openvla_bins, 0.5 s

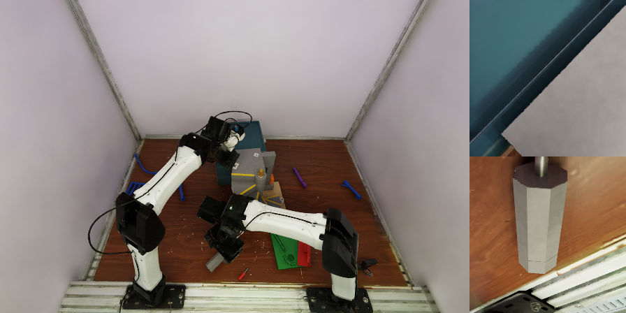R -50 316 725, -25 76 60, 73 56 -40, 60. L -11 6 830, 39 15 91, 76 50 -41, 0. Camera 874, 0 -64 -77

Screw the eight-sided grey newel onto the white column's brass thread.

124 129 137 122 131 129 154 128 128 128 128 128 128 0
